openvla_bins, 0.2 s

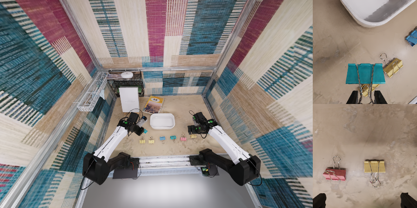R 321 229 794, 2 42 91, 100 -4 0, 87. L -122 225 802, 34 38 86, 78 39 -49, 19. Camera 901, -2 -63 -78

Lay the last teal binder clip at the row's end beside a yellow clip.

128 128 128 128 128 128 253 97 148 115 127 88 84 20
